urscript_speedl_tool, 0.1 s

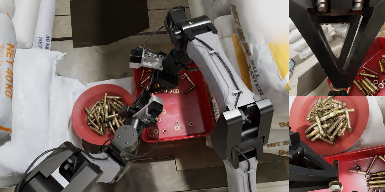R 13 675 367, -51 85 -13, 8 20 98, 34. L -9 702 349, 28 0 96, 83 51 -24, 9. Camera 934, -1 90 44, 100 2 0

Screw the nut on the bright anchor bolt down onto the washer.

speedl(in_tool([0.002, 0.002, -0.002, -0.02, 0.07, -1.64]), a=5) # right
rq_move(159) # right
speedl(in_tool([0.000, 0.000, 0.000, 0.00, 0.00, 0.00]), a=5) # left
rq_move(255) # left
